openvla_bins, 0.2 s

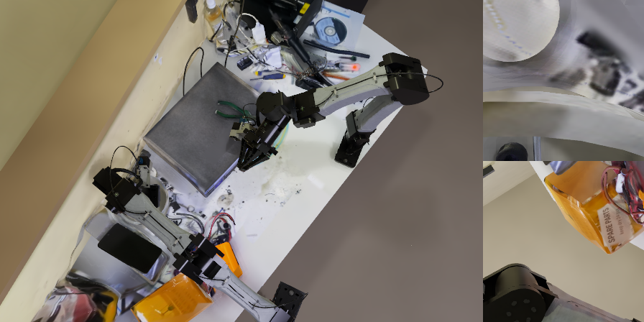R 4 13 1035, -60 80 9, 56 33 76, 17. L -276 101 1166, 10 1 99, 99 0 -10, 31. Camera 1198, -1 -30 -96

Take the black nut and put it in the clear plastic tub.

128 128 128 128 128 128 37 135 132 99 137 137 125 87
